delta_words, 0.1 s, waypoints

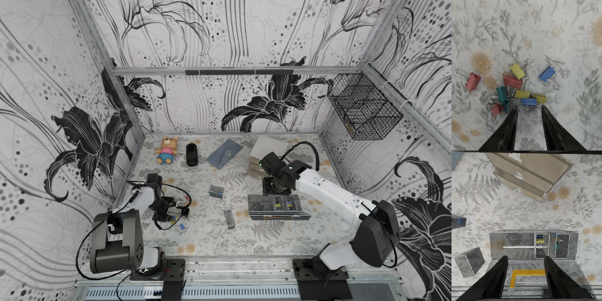R 196 731 397, 0 95 31, 100 0 -1, 56. L -240 839 328, 24 97 4, -18 8 -98, 36. Camera 882, 0 76 64, 100 0 0

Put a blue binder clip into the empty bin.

R right 1 away 1 tipaway 0 open 1 L left 3 down 11 away 5 tipaway 0 open 5
